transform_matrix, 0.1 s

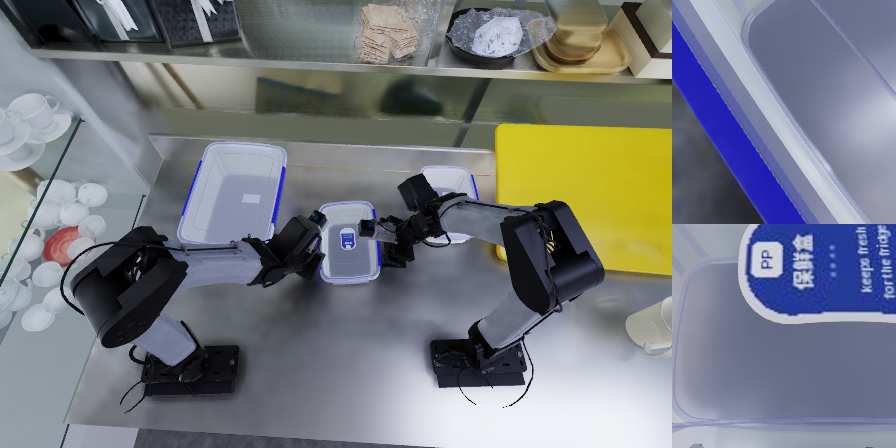R 248 -106 41, -2 58 -82, 100 0 -3, 70. L 244 49 28, 42 -36 -83, -56 -82 8, 0. Camera -120 13 837, 49 -2 -87, -3 -100 1
right matrix: 0.017 1.000 -0.018 0.248 0.817 -0.004 0.577 -0.106 0.577 -0.025 -0.817 0.041; gripper: 0.070
left matrix: 0.711 -0.564 0.419 0.244 -0.437 -0.822 -0.364 0.049 0.550 0.076 -0.832 0.028; gripper: 0.000

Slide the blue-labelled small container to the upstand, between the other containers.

right matrix: 0.020 1.000 0.005 0.291 0.792 -0.018 0.611 -0.099 0.610 -0.008 -0.792 0.050
left matrix: 0.628 -0.671 0.395 0.288 -0.462 -0.730 -0.504 0.012 0.626 0.134 -0.768 0.046
